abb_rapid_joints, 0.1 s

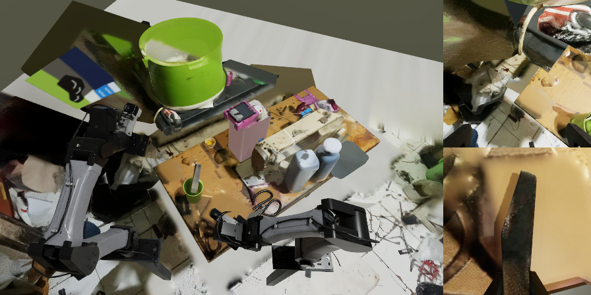R joints 84 80 36 -26 24 23, 87 -50 39, 42 26 -87, 79 -57 21, 24. L joints -4 64 79 -61 6 12, 294 278 309, 68 -14 -72, -28 -96 -8, 92. Camera -190 -31 993, 55 3 -83, 5 -100 0
T_ROB_R: MoveAbsJ [84.4,79.9,35.8,-25.8,24.1,23.2], vmax, fine, tool0;
T_ROB_R: g_MoveTo 24.3;
T_ROB_L: MoveAbsJ [-4.0,63.8,79.5,-61.3,5.8,12.2], vmax, fine, tool0;
T_ROB_L: g_MoveTo 91.8;

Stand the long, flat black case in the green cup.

T_ROB_R: MoveAbsJ [84.0,77.6,48.1,-41.5,24.6,9.4], vmax, fine, tool0;
T_ROB_R: g_MoveTo 0.0;
